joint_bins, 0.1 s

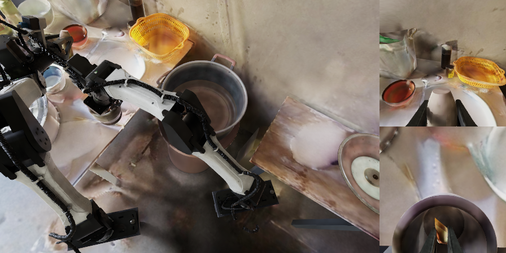R joints 47 144 135 -57 0 0, 396 200 82, 28 30 -91, 73 -68 0, 13. L joints 17 124 86 28 51 6, 587 273 209, 82 -56 -11, -56 -83 4, 34. Camera -28 4 727, 40 -13 -91, -20 -98 5

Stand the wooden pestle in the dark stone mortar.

128 128 128 128 128 128 0 128 128 128 128 128 128 0
